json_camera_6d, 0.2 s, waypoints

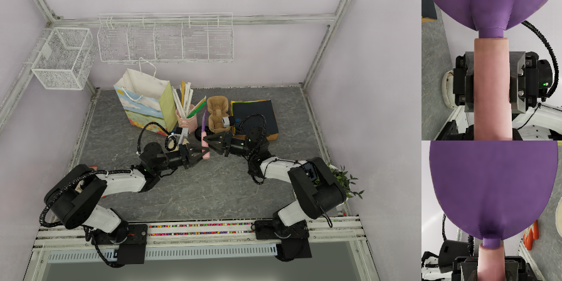R -15 -2 853, -98 -20 9, 0 40 92, 21. L -17 39 835, 96 -24 12, 2 -39 -92, 26. Camera 955, 0 -53 -85
{"right": {"position": [-0.015, -0.002, 0.853], "rotation": [0.218, -0.897, 0.385, 0.004, 0.396, 0.918], "gripper": 0.021}, "left": {"position": [-0.017, 0.039, 0.835], "rotation": [-0.270, -0.889, 0.370, 0.020, -0.389, -0.921], "gripper": 0.026}}

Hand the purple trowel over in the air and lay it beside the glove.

{"right": {"position": [-0.015, -0.002, 0.853], "rotation": [0.218, -0.898, 0.383, 0.004, 0.393, 0.919], "gripper": 0.055}, "left": {"position": [-0.017, 0.039, 0.835], "rotation": [-0.270, -0.889, 0.370, 0.020, -0.389, -0.921], "gripper": 0.000}}
